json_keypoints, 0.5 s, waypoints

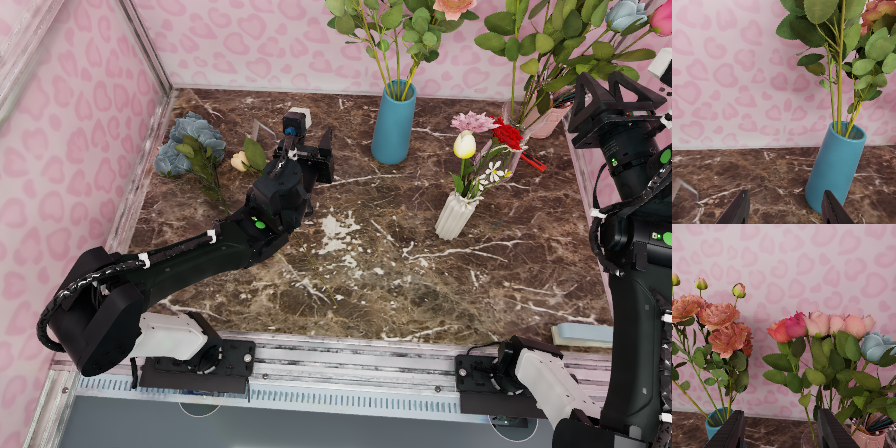R 330 -309 463, 98 17 10, 18 -98 -9, 47. L 363 96 287, 98 -18 -3, -18 -98 10, 45. Camera -122 28 871, 46 3 -89, 6 -100 0
{"right": {"points": [212.1, -330.1, 450.7, 323.6, -276.9, 466.3, 335.8, -342.1, 460.0]}, "left": {"points": [245.4, 118.4, 290.1, 357.3, 64.2, 290.0, 369.2, 128.3, 283.7]}}

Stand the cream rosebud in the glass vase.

{"right": {"points": [154.4, -262.5, 531.8, 251.9, -195.2, 493.5, 272.6, -258.3, 493.0]}, "left": {"points": [186.9, 231.8, 320.3, 284.6, 169.9, 274.4, 301.6, 233.7, 272.0]}}
